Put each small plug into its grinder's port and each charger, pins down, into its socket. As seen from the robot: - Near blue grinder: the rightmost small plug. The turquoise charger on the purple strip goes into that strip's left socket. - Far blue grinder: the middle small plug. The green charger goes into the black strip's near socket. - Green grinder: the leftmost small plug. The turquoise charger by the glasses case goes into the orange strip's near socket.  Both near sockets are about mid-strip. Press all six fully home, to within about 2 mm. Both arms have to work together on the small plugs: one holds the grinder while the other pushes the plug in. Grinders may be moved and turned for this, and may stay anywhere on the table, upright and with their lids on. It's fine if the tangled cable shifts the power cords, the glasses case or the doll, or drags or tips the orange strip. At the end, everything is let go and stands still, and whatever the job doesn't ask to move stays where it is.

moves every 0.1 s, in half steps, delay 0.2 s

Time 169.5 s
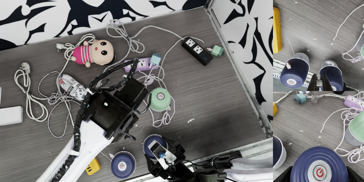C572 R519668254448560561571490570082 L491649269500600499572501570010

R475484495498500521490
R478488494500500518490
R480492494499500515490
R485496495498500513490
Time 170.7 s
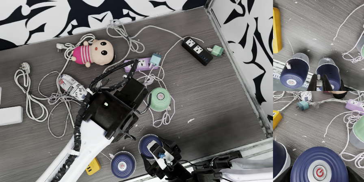C572 R516669254444555562572496569082 L491650269500600499572501570010

R495496493
R495496493
R495496493
R495496495
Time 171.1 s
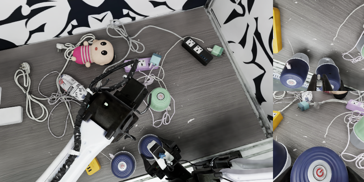C572 R516669254443554562572496569082 L491650269500600499572501570010

R497496496
R497496496
R498496498
R498496500
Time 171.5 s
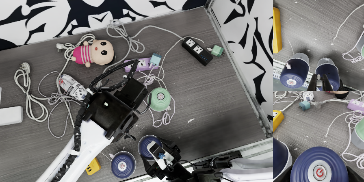C572 R516669254443555561571497570082 L491650269500600499572501570010

R498496502
R498496502
R498496502
R498496502
R498496502
R498496502
R498496502
R498494502503502504514
R500492500503502506508
R500492500510502510508
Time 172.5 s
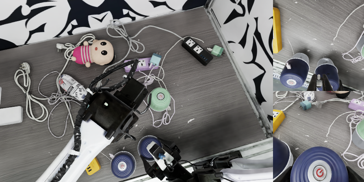C572 R516669253442555560571497571082 L491650269500600499572501570010

R506496501515502513500
R511500502524504518500
R510498500529504523500
R511496502534504528500
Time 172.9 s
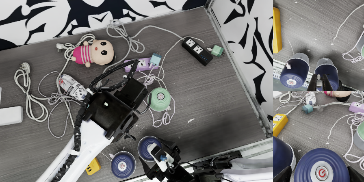C572 R515668252438550561570500571089 L491650269500600499572501570010

R509494502536506530500
R505490505527506521500
R502478508518508517500
R500472508509508515500
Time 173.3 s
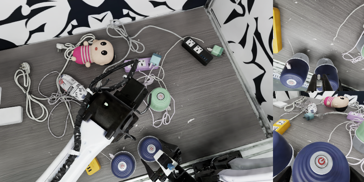C572 R516670251433536565569498572089 L491650269500600499572501570010

R503486507507506505500
R507498507506502499500
R509504504507502497500
R509506504507502495500
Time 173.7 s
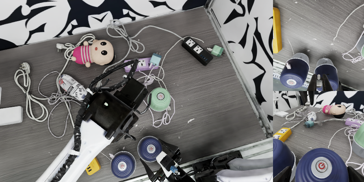C572 R515667251432526568571501570089 L491650269500600499572501570010

R507506505505502495500
R505508505503502495500
R505508503
R505506503
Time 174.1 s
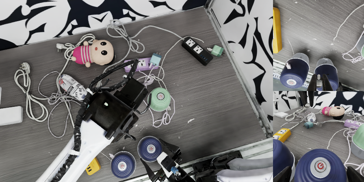C572 R516666251432525569571500570089 L491650269500600499572501570010

R502504502
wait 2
R497506505
R493510507
R493508505
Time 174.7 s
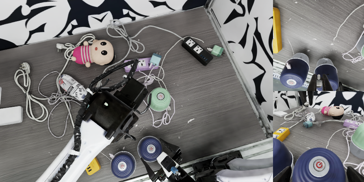C572 R516667252433525570571498570089 L491650269500600499572501570010

R492500500
R491496498
R491496498
R491496498
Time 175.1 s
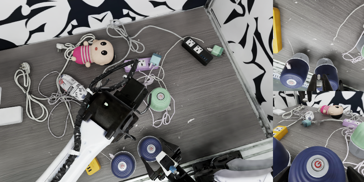C572 R516668253434525570572496569089 L491650269500600499572501570010

R493498497
R493498497
R495500497
hold
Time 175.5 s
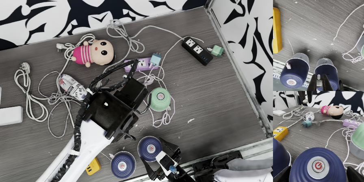C572 R516668253433525570572497570089 L491650269500600499572501570010

hold
hold
hold
hold
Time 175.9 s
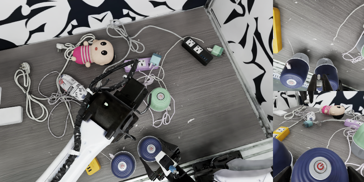C572 R515668252432525569571498570089 L491650269500600499572501570010

R500500500500500500460 L521508494
R500500500500500500460 L540516488500502500491
R500500500500500500460 L552520486
R500500500500500500460 L543520492
R500500500500500500460 L534518497
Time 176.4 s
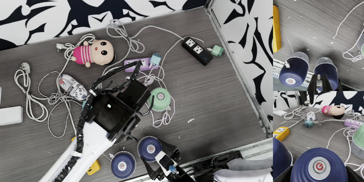C572 R515668252432525569571498570082 L493650267499600499573501569010

L531512502
L531510500
L531512500502498500491
L531508502
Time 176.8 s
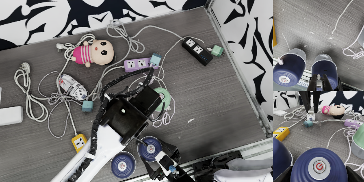C572 R515668252432525569571498570082 L498653265499600498573502568010

L527504505
L526502507
L525502505
L524502506
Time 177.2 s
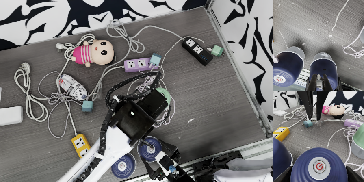C572 R515668252432525569571498570082 L501655264498600498573503568010

L518500507
L514498509
L512496510
L512498510
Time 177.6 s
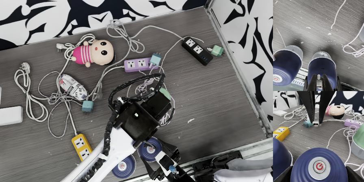C572 R515668252432525569571498570082 L503655263498600498573503568010

L510498508
L509498506
L505498505
L503498504
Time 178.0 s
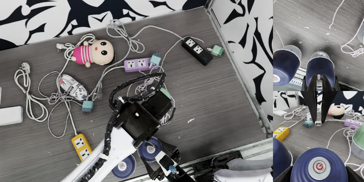C572 R515668252432525569571498570082 L504655264499600499573502569010

hold
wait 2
L502524500500502500491
L504544499
L502544498
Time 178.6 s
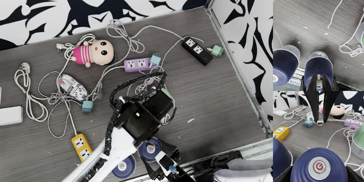C572 R515668252432525569571498570082 L505655265499600500573501569010

L503542495500504500491
L508534498
L505538495
L504524497
